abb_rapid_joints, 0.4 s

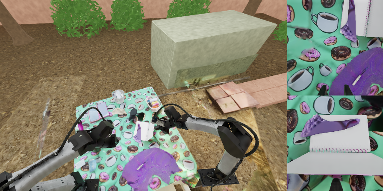R joints 38 104 62 -13 -27 -31, 296 -70 88, 13 67 -73, 98 -20 -1, 0. L joints -48 68 57 -52 0 -45, 190 189 174, 30 -34 -89, -10 -94 32, 23. Camera -81 25 875, 66 -2 -75, -6 -100 -2
T_ROB_R: MoveAbsJ [38.2,104.1,62.4,-12.9,-26.8,-31.4], vmax, fine, tool0;
T_ROB_R: g_MoveTo 0.0;
T_ROB_L: MoveAbsJ [-47.7,68.4,57.3,-52.1,0.3,-44.9], vmax, fine, tool0;
T_ROB_L: g_MoveTo 23.0;

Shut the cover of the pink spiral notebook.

T_ROB_R: MoveAbsJ [45.4,118.7,82.7,-14.5,-21.8,-23.9], vmax, fine, tool0;
T_ROB_L: g_MoveTo 23.4;
